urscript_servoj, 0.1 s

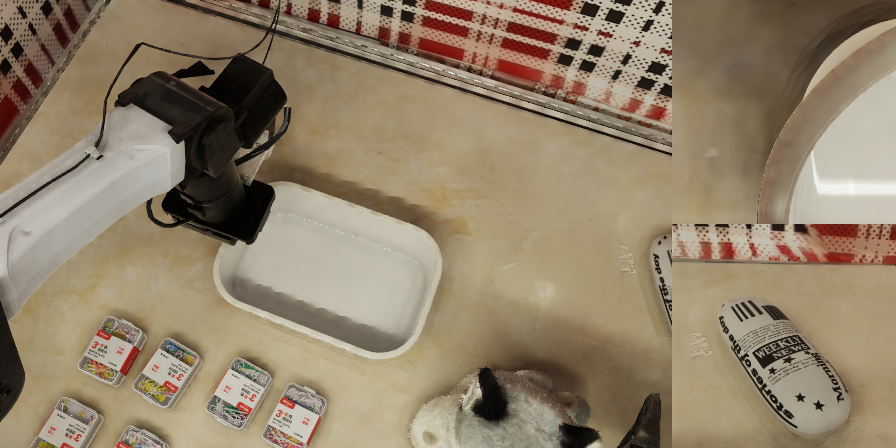R joints 3 90 15 63 4 -2, 378 -303 110, 98 -4 -22, -3 -100 5, 90. L joints -12 124 104 -67 -1 -11, 422 219 71, 5 -1 -100, -1 -100 1, 6. Camera 169 -13 787, 38 16 -91, 36 -93 -1
servoj([0.0440, 1.5685, 0.2657, 1.0935, 0.0744, -0.0262]) # right
rq_move(0) # right
servoj([-0.2119, 2.1640, 1.8199, -1.1739, -0.0164, -0.1994]) # left
rq_move(237) # left

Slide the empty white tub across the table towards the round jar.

servoj([-0.2903, 2.2023, 1.8702, -1.2112, -0.0407, -0.3140]) # left
rq_move(255) # left
